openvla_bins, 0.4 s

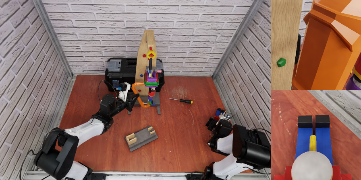R 517 199 930, 49 -31 82, 84 43 -34, 81. L 4 26 814, 74 -47 48, 67 42 -62, 16. Camera 887, 1 -63 -78

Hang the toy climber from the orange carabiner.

132 129 138 128 128 129 224 128 128 128 128 128 128 4
